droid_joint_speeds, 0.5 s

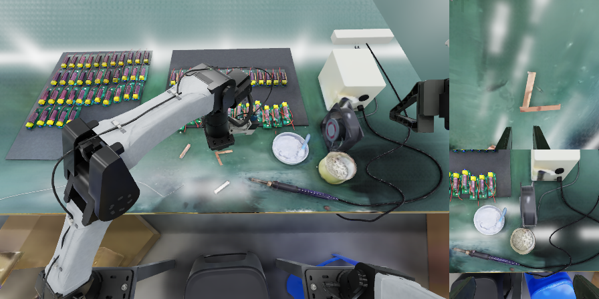R joints -12 78 99 -84 -6 -10, 279 -352 304, 46 0 -89, -1 -100 0, 92. L joints -41 141 129 -78 0 32, 361 0 50, -1 0 -100, -95 -30 1, 21. Camera 85 -27 573, 44 2 -90, 0 -100 -2

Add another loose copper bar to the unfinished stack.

[0.00, 0.00, 0.00, 0.00, 0.00, 0.00, 0.00, -0.01, 0.06, 0.07, -0.04, 0.01, 0.07, 0.77]
